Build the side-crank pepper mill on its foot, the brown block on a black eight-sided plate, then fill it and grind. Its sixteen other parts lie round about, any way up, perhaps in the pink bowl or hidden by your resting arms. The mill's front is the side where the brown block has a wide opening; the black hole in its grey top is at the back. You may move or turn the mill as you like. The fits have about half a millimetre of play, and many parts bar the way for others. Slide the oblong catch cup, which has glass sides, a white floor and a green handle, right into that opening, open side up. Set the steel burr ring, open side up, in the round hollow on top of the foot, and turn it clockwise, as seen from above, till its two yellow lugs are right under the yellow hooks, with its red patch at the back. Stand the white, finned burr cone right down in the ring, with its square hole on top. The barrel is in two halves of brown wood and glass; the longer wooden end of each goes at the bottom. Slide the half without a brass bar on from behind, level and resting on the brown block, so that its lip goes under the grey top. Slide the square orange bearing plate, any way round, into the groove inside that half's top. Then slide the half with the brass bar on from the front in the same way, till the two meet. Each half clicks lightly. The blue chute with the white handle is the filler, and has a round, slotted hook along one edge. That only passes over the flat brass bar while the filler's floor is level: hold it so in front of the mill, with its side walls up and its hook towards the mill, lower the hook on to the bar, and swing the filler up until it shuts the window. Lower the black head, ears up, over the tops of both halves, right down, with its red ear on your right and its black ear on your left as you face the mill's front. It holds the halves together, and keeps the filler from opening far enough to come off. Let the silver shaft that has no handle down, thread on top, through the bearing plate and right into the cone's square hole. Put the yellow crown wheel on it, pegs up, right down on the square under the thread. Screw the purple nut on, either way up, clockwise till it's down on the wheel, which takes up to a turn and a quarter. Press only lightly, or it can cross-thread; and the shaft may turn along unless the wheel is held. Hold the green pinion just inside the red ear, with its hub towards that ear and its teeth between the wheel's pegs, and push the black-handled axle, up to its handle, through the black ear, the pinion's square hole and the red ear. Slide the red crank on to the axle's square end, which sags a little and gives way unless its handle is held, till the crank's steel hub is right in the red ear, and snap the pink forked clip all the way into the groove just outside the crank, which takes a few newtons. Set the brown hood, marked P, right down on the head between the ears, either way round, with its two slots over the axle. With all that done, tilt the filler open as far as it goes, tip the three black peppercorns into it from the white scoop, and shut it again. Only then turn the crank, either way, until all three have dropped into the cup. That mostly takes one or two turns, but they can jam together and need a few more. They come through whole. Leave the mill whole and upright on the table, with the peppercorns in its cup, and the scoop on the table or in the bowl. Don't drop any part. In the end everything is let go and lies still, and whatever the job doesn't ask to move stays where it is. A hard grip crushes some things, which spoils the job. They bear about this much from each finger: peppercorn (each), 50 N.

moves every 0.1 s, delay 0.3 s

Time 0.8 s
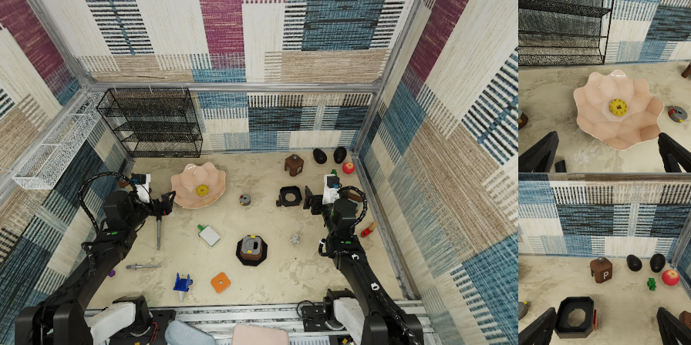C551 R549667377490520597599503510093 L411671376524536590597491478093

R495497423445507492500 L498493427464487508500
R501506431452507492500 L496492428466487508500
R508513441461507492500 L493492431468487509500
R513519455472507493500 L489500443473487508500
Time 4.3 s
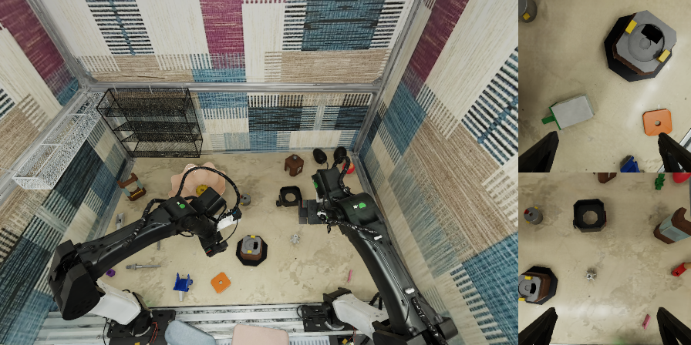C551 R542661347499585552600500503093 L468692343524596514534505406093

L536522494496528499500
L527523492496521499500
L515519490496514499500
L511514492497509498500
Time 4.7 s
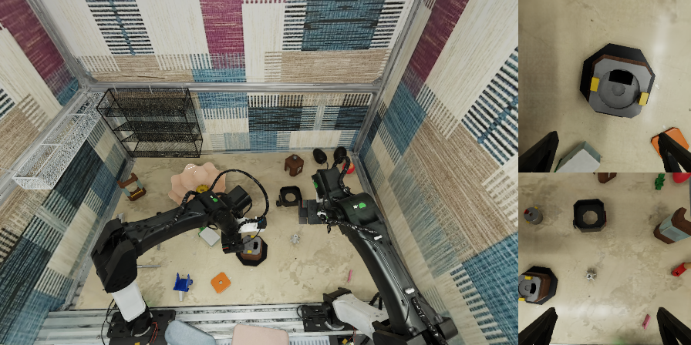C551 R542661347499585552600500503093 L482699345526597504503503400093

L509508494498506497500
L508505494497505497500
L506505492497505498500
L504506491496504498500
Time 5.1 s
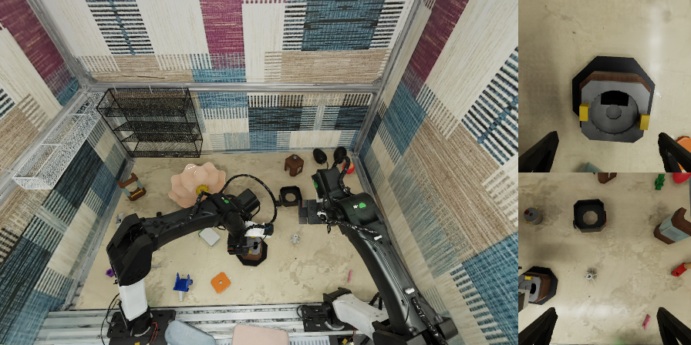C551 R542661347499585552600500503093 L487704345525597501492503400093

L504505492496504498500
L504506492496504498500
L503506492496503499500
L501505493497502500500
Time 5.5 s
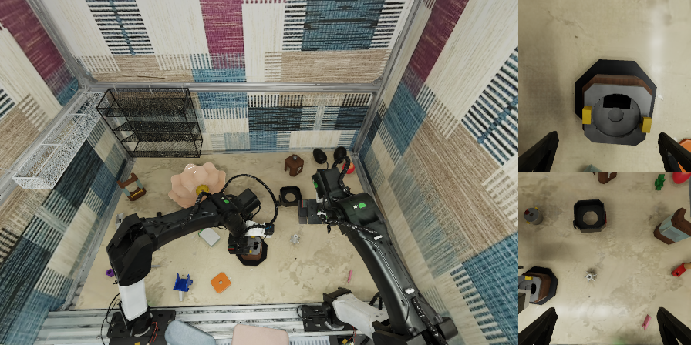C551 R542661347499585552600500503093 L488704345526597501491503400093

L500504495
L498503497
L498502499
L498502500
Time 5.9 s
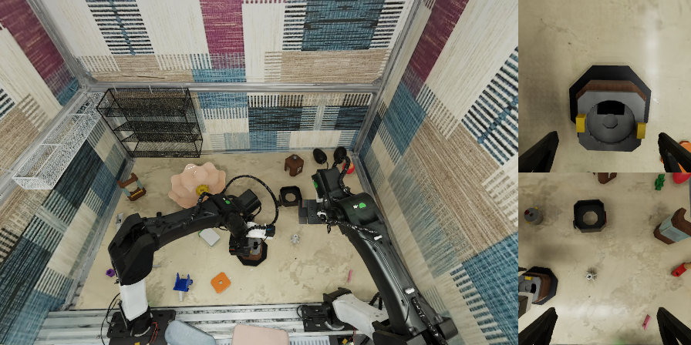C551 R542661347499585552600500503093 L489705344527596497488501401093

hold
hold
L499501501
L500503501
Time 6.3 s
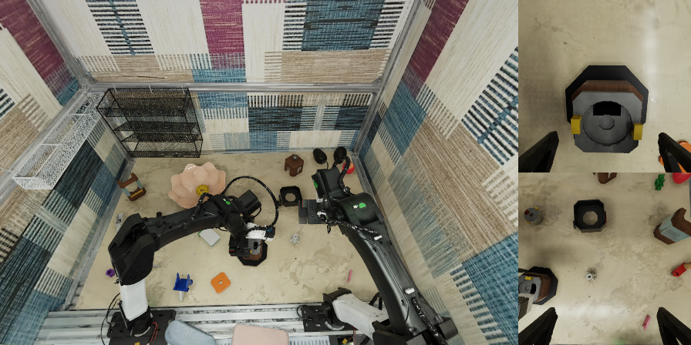C551 R542661347499585552600500503093 L489706343527596496488500401093

L501507501
L502511501
L503512502
L504512502
L505511502
L505510502501500498500
L506510502
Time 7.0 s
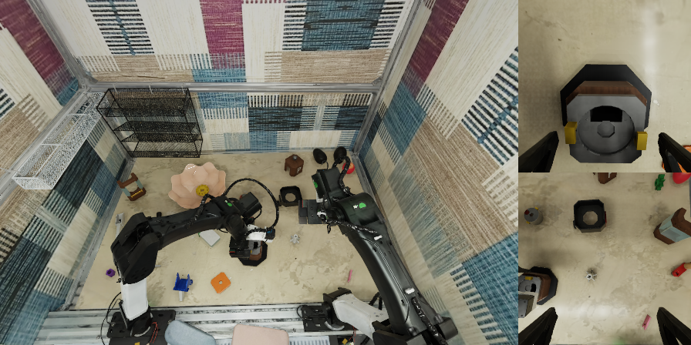C551 R542661347499585552600500503093 L489710343526597495488499401093

L506510502
L506509501
L506509500
L506507500
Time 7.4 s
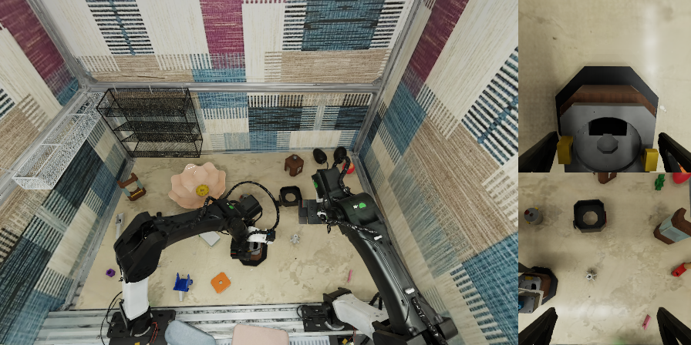C551 R542661347499585552600500503093 L489713343526596496488499401093

L506505500
L504502501
L503500500
L503499500
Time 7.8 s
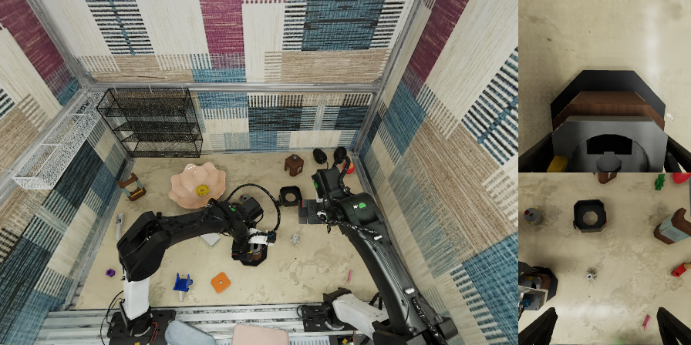C551 R542661347499585552600500503093 L490716343526596496487499401093

L502499500
L502499500
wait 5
L500500500500500500473
L500500500500500500473
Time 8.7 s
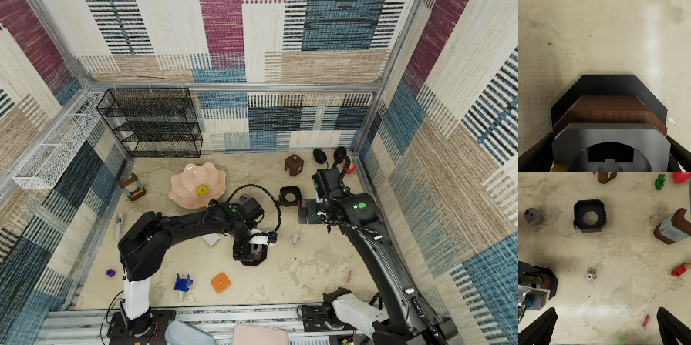C551 R542661347499585552600500503093 L491716343527596496487500401093

L500496500500500500485
L500491501500500500491
L502484501500495501490
L504477502499489502490
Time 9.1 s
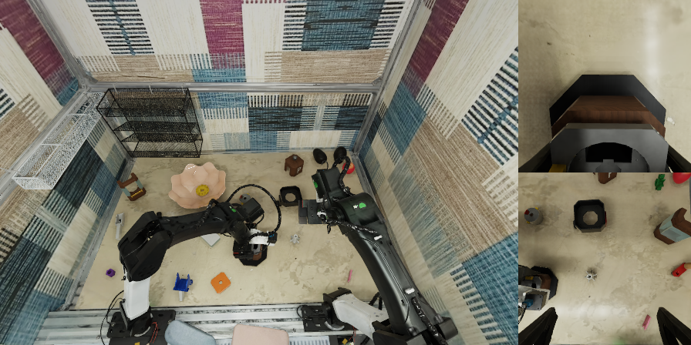C551 R542661347499585552600500503093 L491716343527596496487499401076

L509476505499476503490
L512477508499465504490
L515479511501456503490
L517481515502450503490
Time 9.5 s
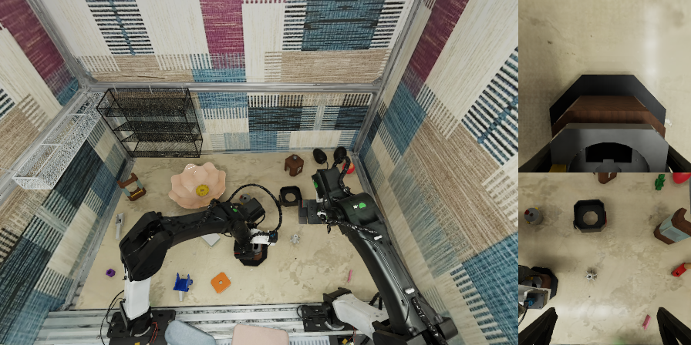C551 R542661347499585552600500503093 L491716342525597495493497400076

L518481518504445501490
L517482520506442501490
L516482520508441499490
L515482519509442498490
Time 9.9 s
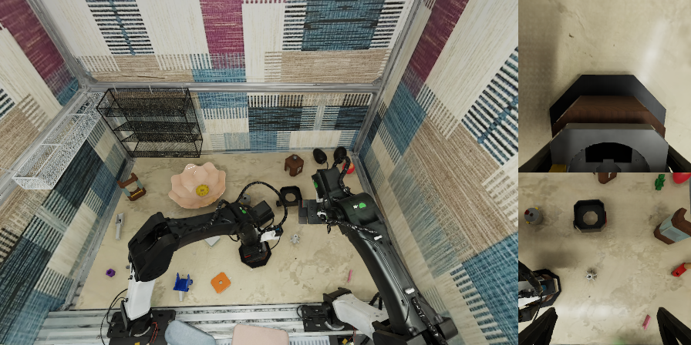C551 R542661347499585552600500503093 L494715341518598500530495405076

L514482519510444496490
L512482519510445495490
L508487519510455496490
L504492518509465496490
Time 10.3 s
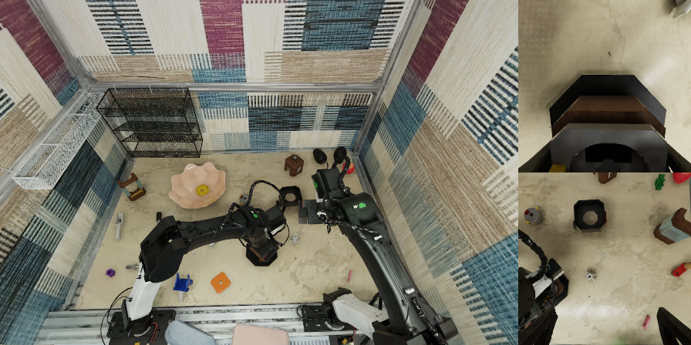C551 R542661347499585552600500503093 L500715342512599512577498437076

L500496517508477498490
L497501515507485499490
L495502514506491501490
L494503512505494502490
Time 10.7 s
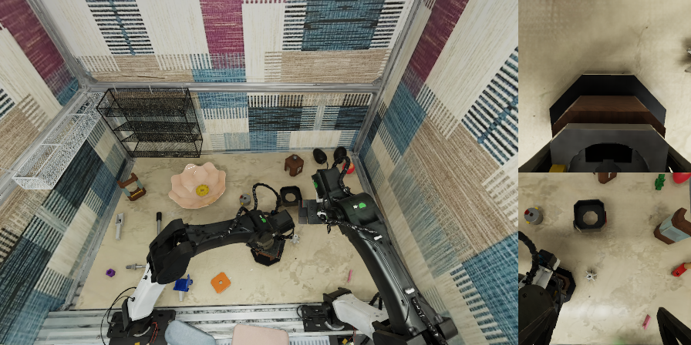C551 R542661347499585552600500503093 L503716342510598519594497465076

L494503511505496502490
L494503511504497502490
L494503511504497502490
L494502511504497502490
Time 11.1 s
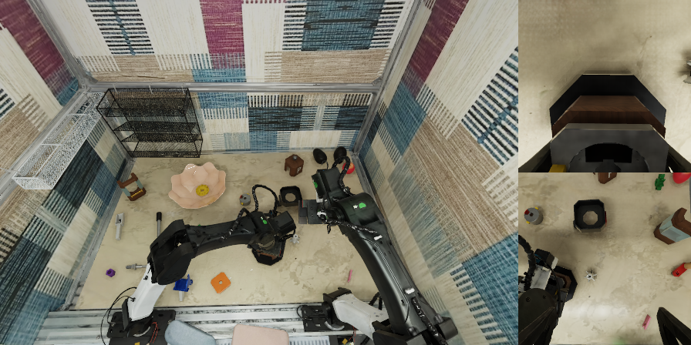C551 R542661347499585552600500503093 L504716342510597522596497471076

L494502511504497502490
L494502511504497502490
L494502510503497502490
L494502509503498502490
L495501507
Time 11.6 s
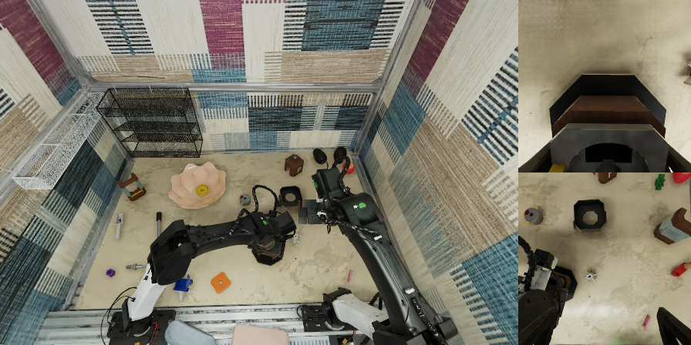C551 R542661347499585552600500503093 L504716343509597523596497472076

L495501505
L496501504
L496501504
L496501504
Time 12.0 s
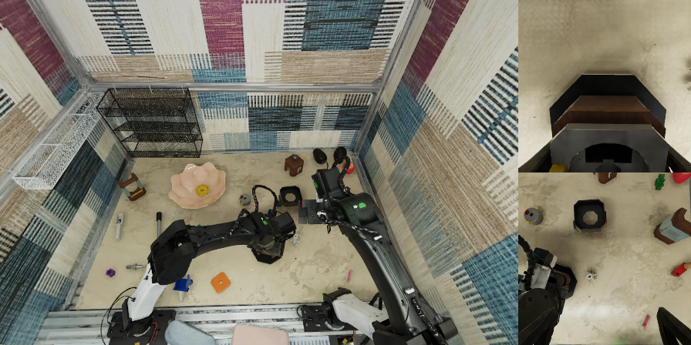C551 R542661347499585552600500503093 L503716344509596525596499473076

L496501504
L496501504
L496501504
L496501504
L496501503
L496501503
L497501503
L497501502
L498501501
L498501501
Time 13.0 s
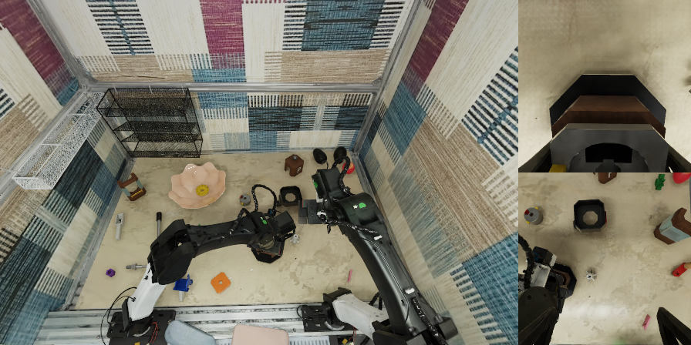C551 R542661347499585552600500503093 L503716345508596526596499473076

L498501501
L498501501
L498501501
L498501501
L498501501
L498501501
L498501500
L498501500
L499500500
L500500500500500500490
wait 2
L500500500500500500518
L500500500500500500518
L501499499500500500513
L506497492
L506497491
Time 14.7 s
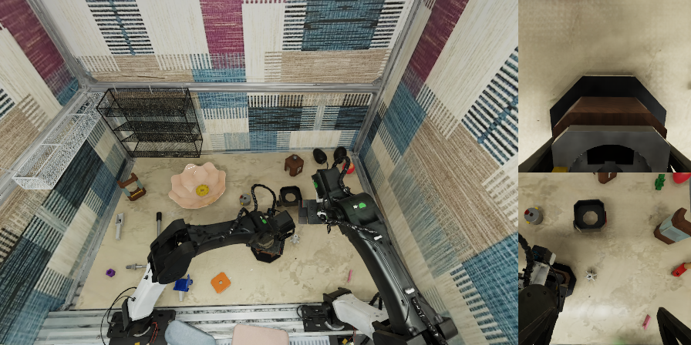C551 R542661347499585552600500503093 L502717346507596527597499475086

L505497492
L504494492
L503491493
L501486494
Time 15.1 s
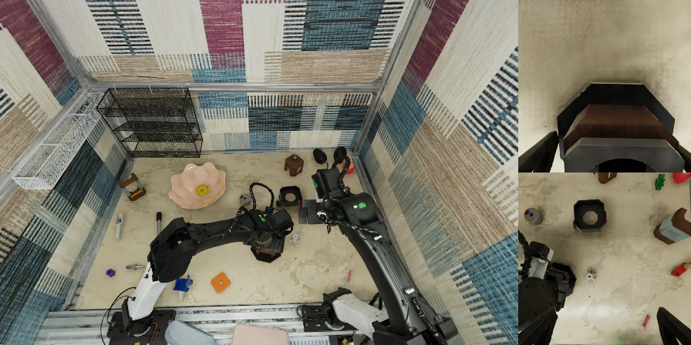C551 R542661347499585552600500503093 L501717347507596527597500476092

L500479494
L501469493
L502460492
L503455493501501496500
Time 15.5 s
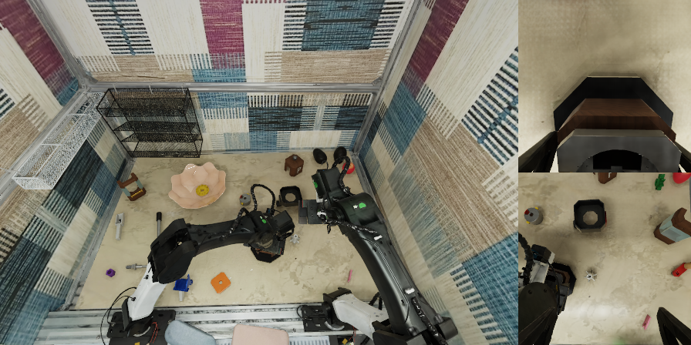C551 R542661347499585552600500503093 L501717346506596526597501475092

L502455493501501496500
L502463496501500496500
L502473497501500496500
L501479498501500497500
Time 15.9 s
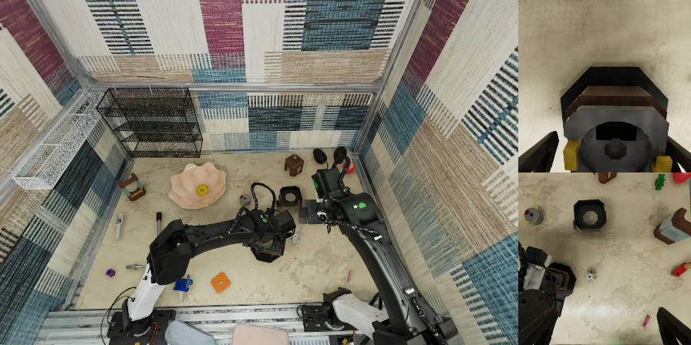C551 R542661347499585552600500503093 L501712344504597525597502474092

L502481498501500496500
L503481499501500496500
L504480499501500496500
L504482500501500496500
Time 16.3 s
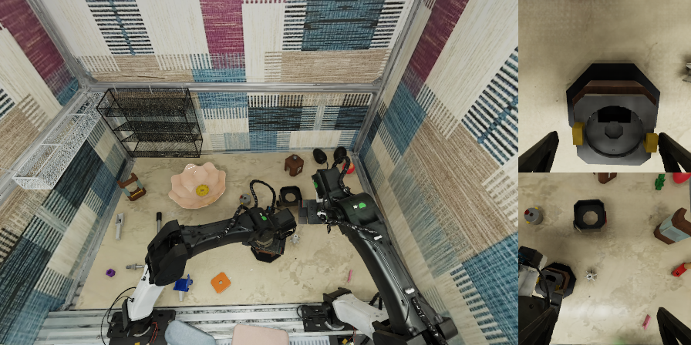C551 R542661347499585552600500503093 L501709343504597525597503474092

L504485500501500496500
L502493500
hold
L500504499
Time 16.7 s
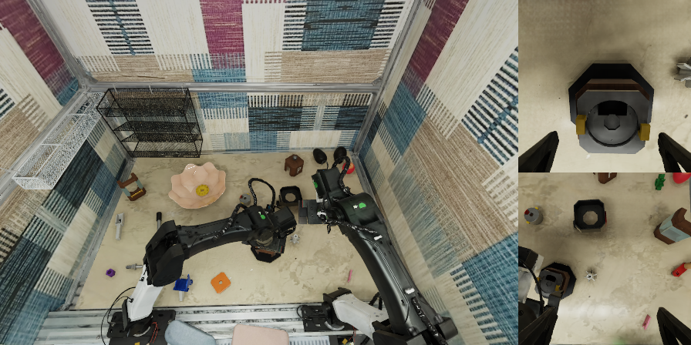C551 R542661347499585552600500503093 L501705343506596526597501475092

L500504499
L500504499
L500504499
L500504499
L499504499
L499504499
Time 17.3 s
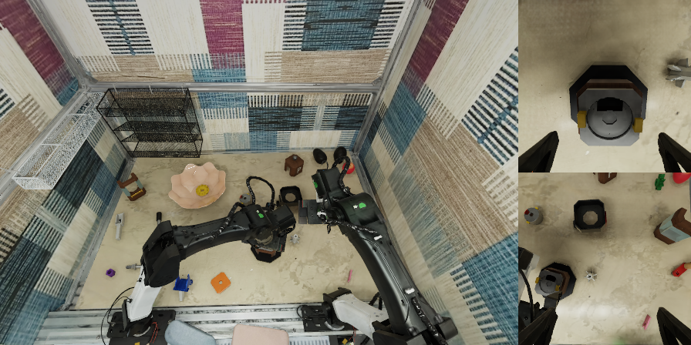C551 R542661347499585552600500503093 L501703343508596527597499475092

L499504499
L499504499
L497502501
L496501502500499501500
L494497502500498501480
L492493503500496501480
L489486504500494501482
L487479505501493500493
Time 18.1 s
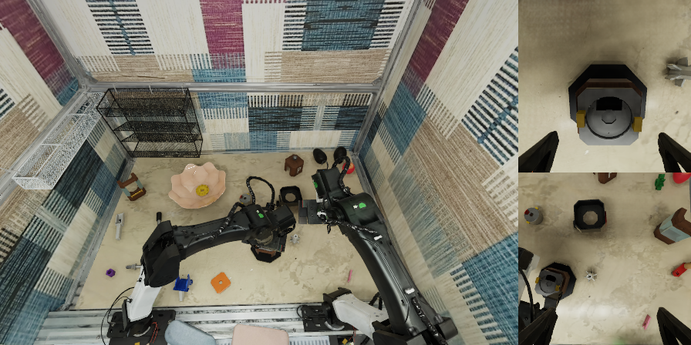C551 R542661347499585552600500503093 L501703343508596526597499475088

L476474509502486500500
L465471513504479499500
L448478517505470499500
L435489519506463500500
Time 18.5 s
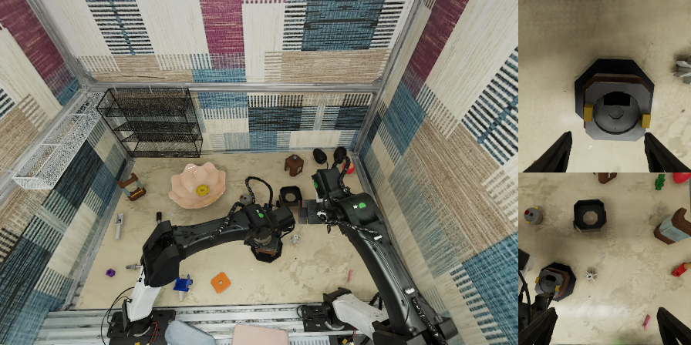C551 R542661347499585552600500503093 L499703342505597525598501479067

L428501519505459502500
L430507521506457502500
L431508522508456501500
L430507522509455501500
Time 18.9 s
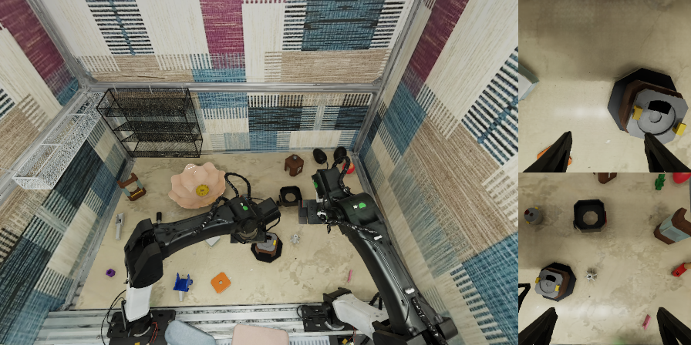C551 R542661347499585552600500503093 L481699345495596526599502512067

L437505521509459500500
L444504520509463500500
L459508517508473500500
L469511515507481500500
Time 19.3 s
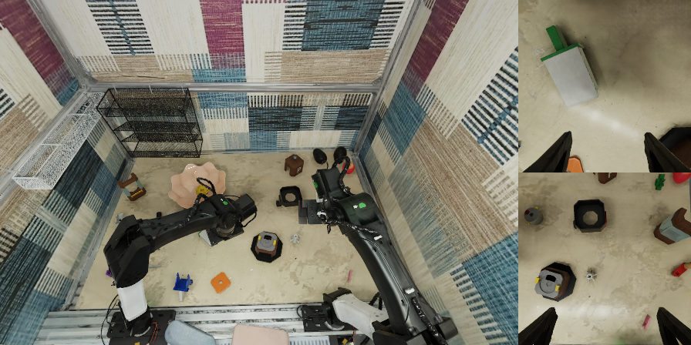C551 R542661347499585552600500503093 L461704349482596523587505548067

L482509512506489500500
L490506510505494500500
L495501509505497501500
L495499507504498501500
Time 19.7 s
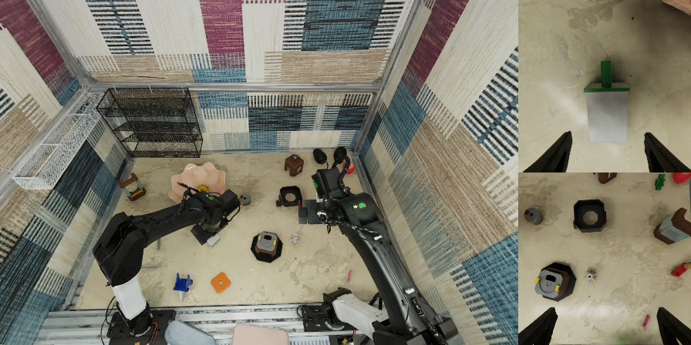C551 R542661347499585552600500503093 L448709353475595520569503572067

L494499505503499502500
L494499503502499503500
L494498503502499503500
L493498503502499503500
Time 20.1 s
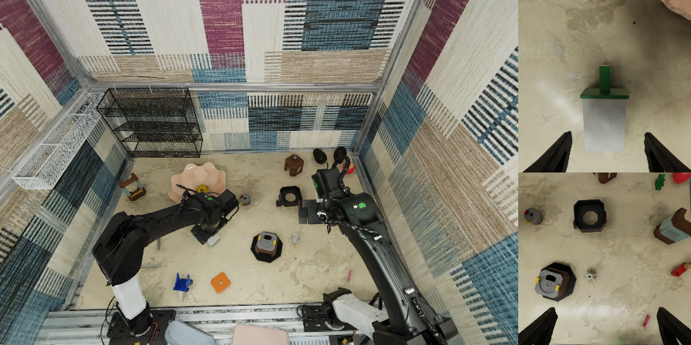C551 R542661347499585552600500503093 L448709354476595522568500573067

L494498502
L496499501
L497499500
L498500499
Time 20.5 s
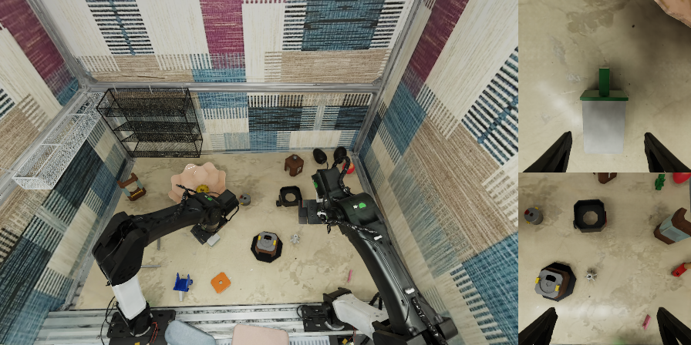C551 R542661347499585552600500503093 L448709355475594524568499574067

L498500499
hold
hold
hold
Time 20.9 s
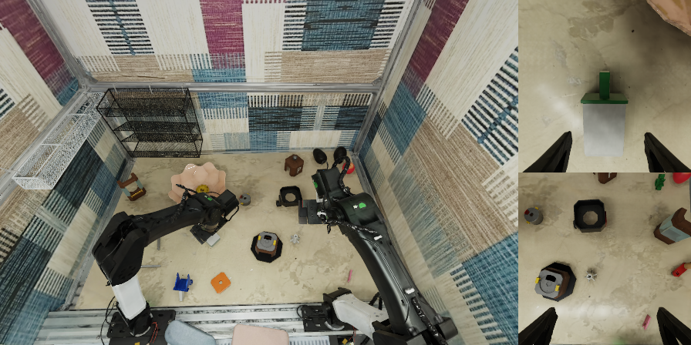C551 R542661347499585552600500503093 L447709355474593524568500574067

hold
L499503500
L498507500
L496514502
L497520505
L498522508
L500524510
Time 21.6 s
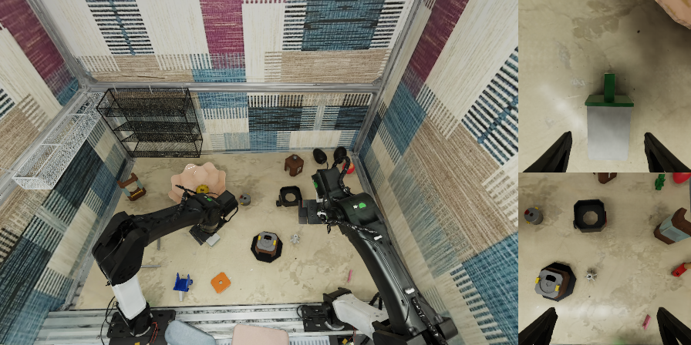C551 R542661347499585552600500503093 L445711354473593523567502574067

L502521510
L503519509
L504514507500503500500
L504510505500503500500
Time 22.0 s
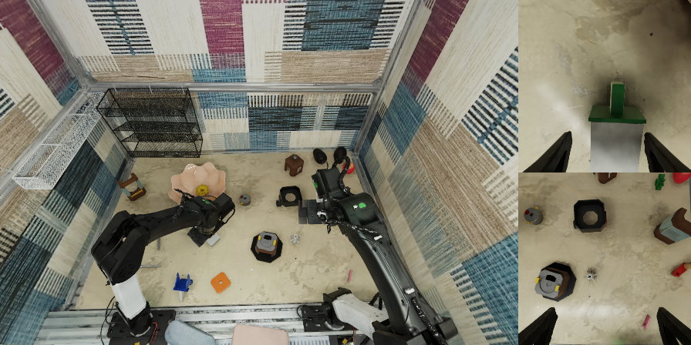C551 R542661347499585552600500503093 L443715355473593523566500576067

L503509503
L502508502
L502508502
L502508502
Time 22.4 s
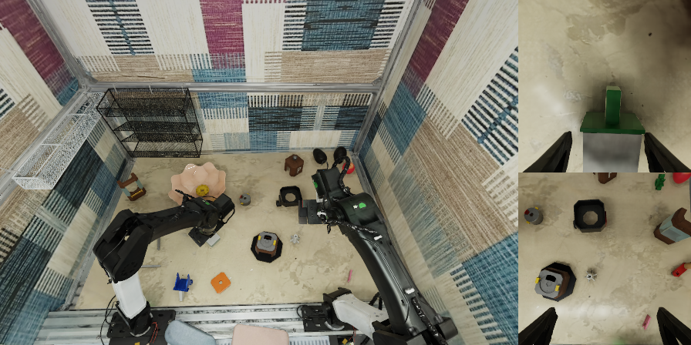C551 R542661347499585552600500503093 L444717356474593524566499575067

L502507502
L501505501
L501502500
hold
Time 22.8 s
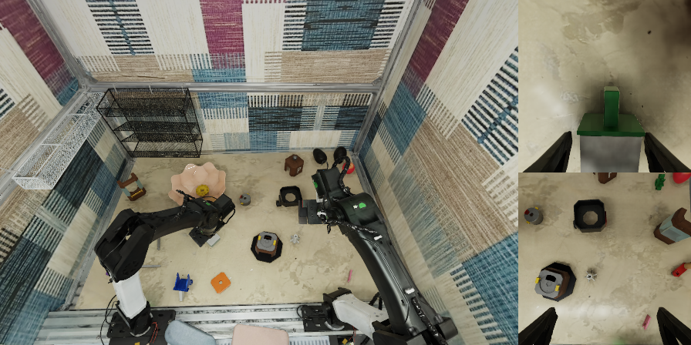C551 R542661347499585552600500503093 L444719356474593524567499574067

hold
hold
L500500499499500500470
L500500500499500500470
